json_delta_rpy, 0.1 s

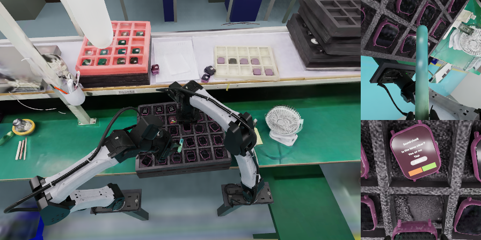R 313 -35 146, 1 1 -100, 5 -100 -1, 38. L 151 15 253, 20 -69 -69, 59 -48 65, 11. Camera -155 7 934, 53 -1 -85, -5 -100 -2

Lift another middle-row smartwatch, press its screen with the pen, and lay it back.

{"right": {"position": {"x": -0.4, "y": -0.2, "z": -0.4}, "rotation": {"roll": 0.1, "pitch": 0.2, "yaw": 0.0}, "grip": 0.30}, "left": {"position": {"x": -0.5, "y": 0.3, "z": -0.9}, "rotation": {"roll": 0.3, "pitch": 0.0, "yaw": 0.0}, "grip": 0.00}}
